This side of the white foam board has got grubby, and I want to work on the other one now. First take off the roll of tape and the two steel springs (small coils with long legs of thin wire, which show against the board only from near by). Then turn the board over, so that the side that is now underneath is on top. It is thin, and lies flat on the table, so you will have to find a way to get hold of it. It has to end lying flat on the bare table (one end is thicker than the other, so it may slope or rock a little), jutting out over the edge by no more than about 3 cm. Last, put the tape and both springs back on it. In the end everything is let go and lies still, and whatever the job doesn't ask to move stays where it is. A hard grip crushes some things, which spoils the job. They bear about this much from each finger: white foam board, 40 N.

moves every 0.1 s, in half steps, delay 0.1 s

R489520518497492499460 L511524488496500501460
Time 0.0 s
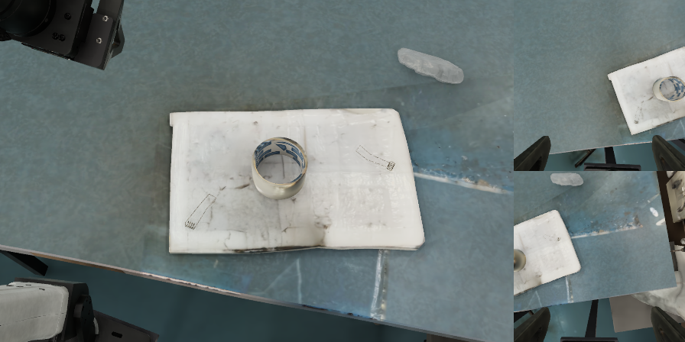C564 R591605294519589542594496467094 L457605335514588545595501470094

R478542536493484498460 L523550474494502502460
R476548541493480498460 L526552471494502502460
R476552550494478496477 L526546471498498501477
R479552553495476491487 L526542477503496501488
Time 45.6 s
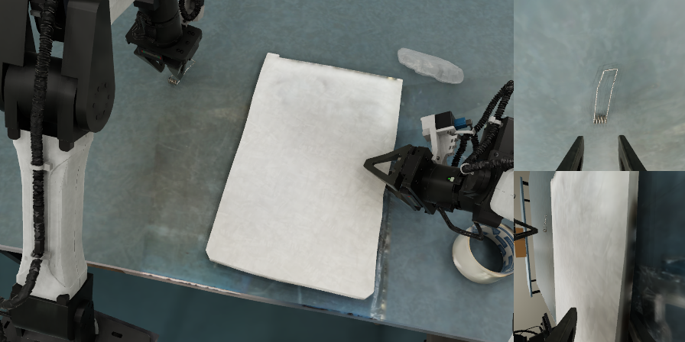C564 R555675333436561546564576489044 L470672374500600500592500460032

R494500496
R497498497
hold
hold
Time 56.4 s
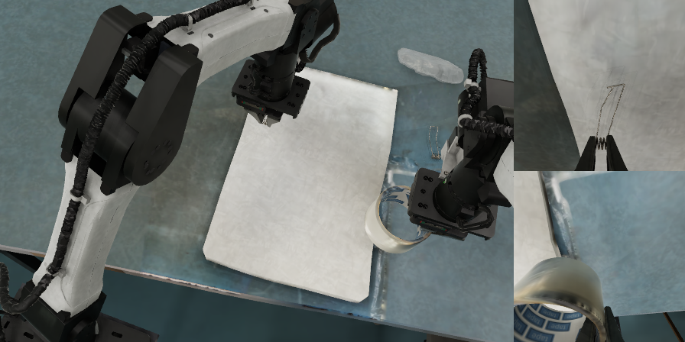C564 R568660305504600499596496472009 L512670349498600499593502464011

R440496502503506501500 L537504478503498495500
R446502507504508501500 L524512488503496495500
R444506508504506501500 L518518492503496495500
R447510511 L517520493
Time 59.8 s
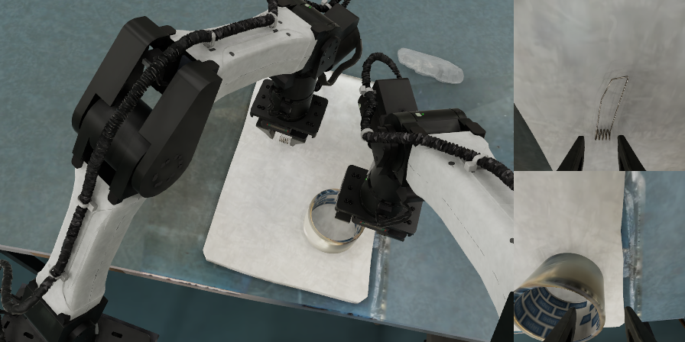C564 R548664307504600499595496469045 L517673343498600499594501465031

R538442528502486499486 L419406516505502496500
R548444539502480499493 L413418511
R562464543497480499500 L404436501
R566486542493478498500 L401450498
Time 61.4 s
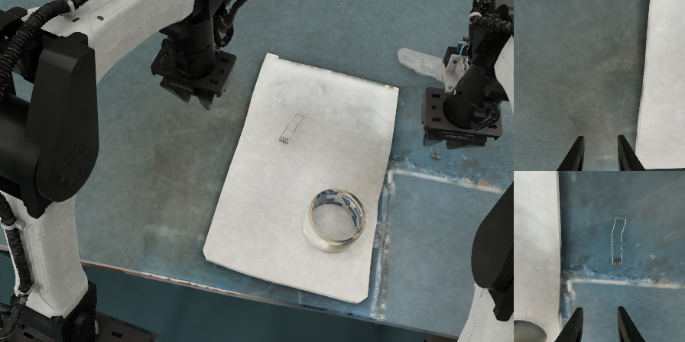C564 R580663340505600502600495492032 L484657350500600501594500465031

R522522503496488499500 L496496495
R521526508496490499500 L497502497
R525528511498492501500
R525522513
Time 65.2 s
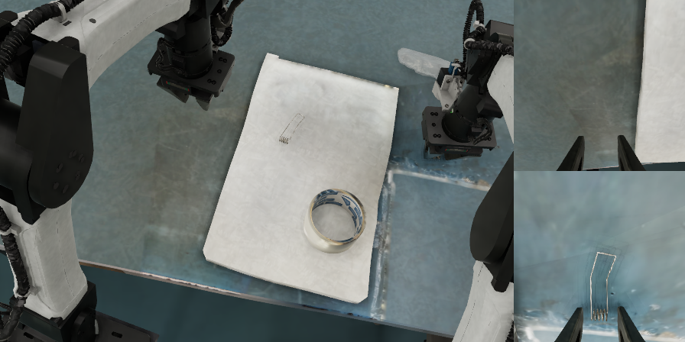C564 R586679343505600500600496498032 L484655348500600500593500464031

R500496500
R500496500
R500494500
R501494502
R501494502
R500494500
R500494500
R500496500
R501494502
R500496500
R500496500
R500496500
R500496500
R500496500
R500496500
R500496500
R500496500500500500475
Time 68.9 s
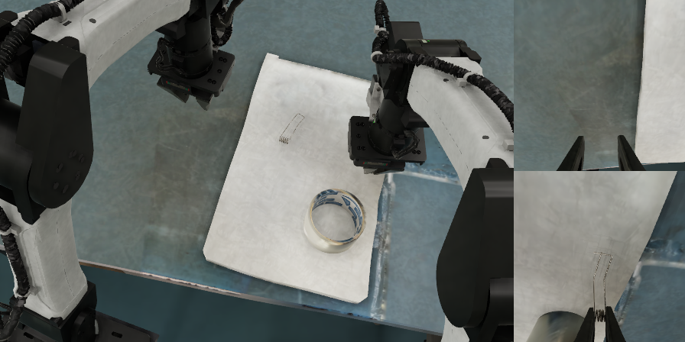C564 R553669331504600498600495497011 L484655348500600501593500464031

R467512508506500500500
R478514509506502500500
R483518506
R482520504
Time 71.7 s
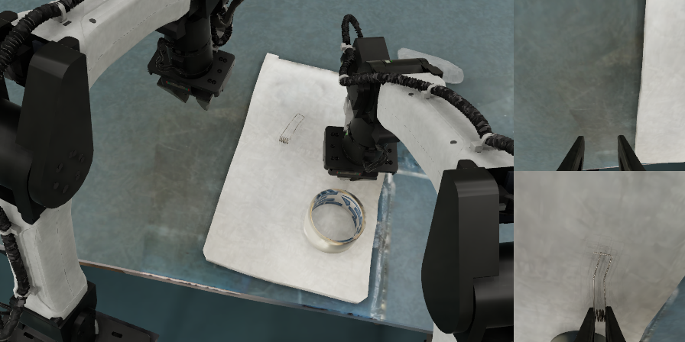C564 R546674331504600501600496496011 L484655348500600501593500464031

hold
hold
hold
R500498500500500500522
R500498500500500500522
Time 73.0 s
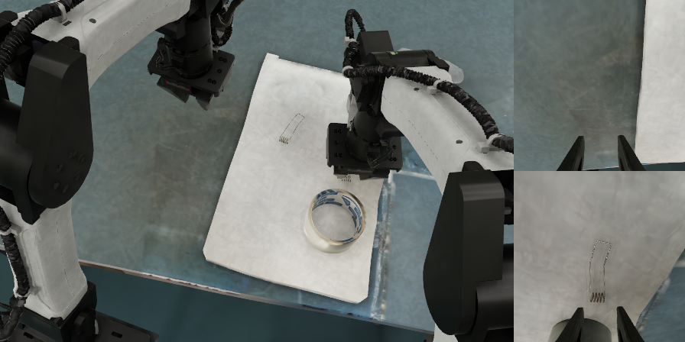C564 R548669329504600499600496496031 L484655348500600501593500464031

R578426441
R555456442497494499500
R544476446496492499500
R539482450496492499500
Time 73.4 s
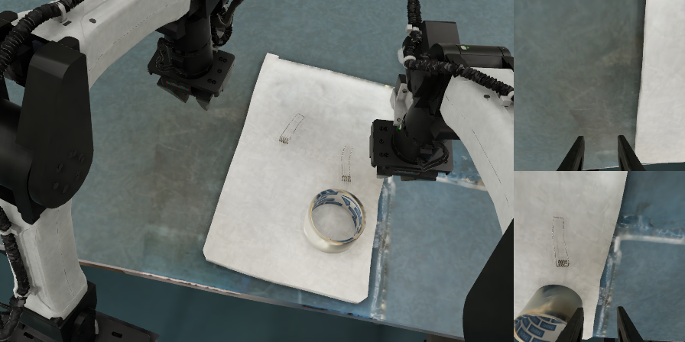C564 R560660324504600502600496494031 L484655348500600501593500464031

R537478452498494501500
R537472459
R532472462
R524476465
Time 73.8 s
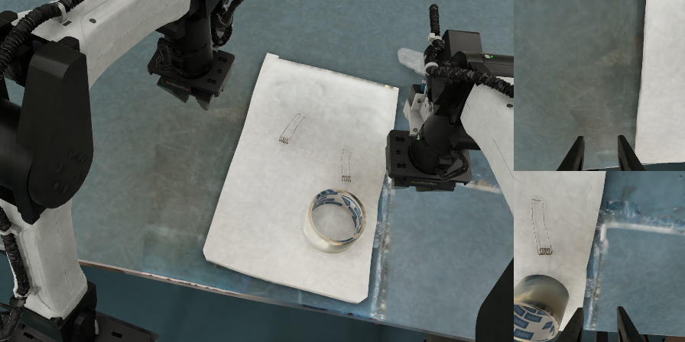C564 R564659320504600500600496495031 L484655348500600501593500464031

R519480467
R519482467
R519480469
R519480469
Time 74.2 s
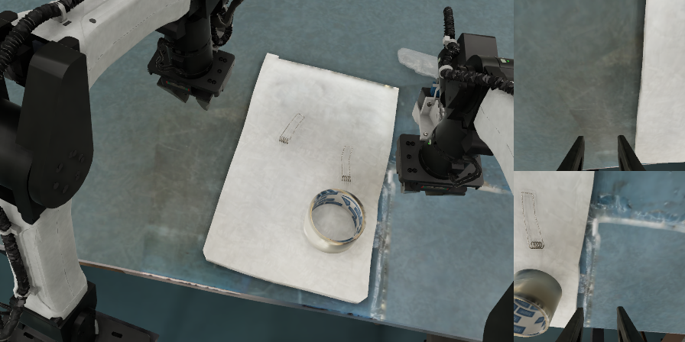C564 R567658318504600500600496496031 L484655348500600501593500464031

R514480472
R510482474
R507482475
R505484475
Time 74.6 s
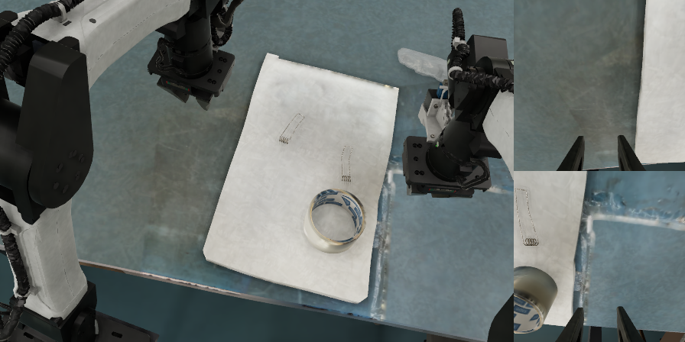C564 R569658318504600500600496496031 L484655348500600501593500464031

R505484475
R505484477
R505484484
R501490491
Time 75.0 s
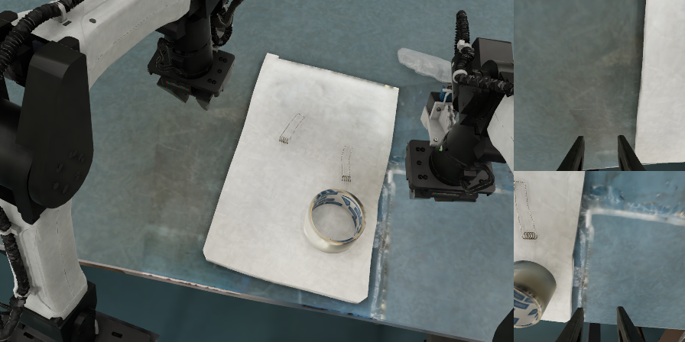C564 R569656316504600500600496496031 L484655348500600501593500464031

R500500494
R499504496
hold
hold
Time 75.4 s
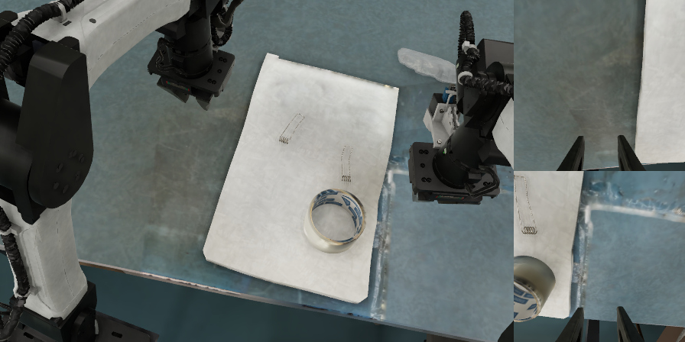C564 R569655315504600500600496497031 L484655348500600501593500464031

hold
hold
hold
hold
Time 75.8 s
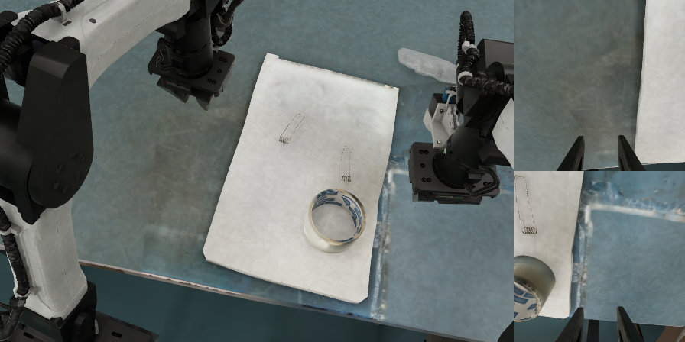C564 R569655315504600500600496497031 L484655348500600501593500464031

hold
hold
hold
hold
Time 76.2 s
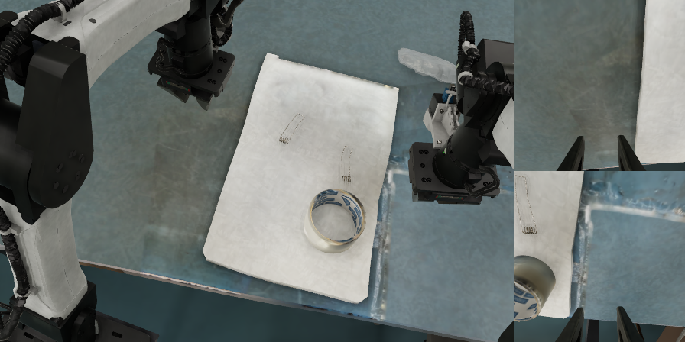C564 R569655315504600500600496497031 L484655348500600501593500464031

hold
hold
hold
hold
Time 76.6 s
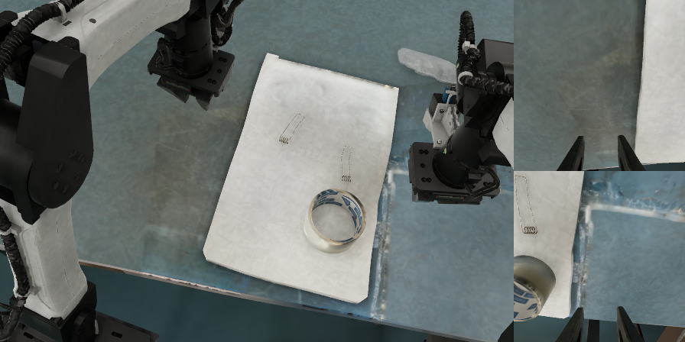C564 R569655315504600500600496497031 L484655348500600501593500464031

done
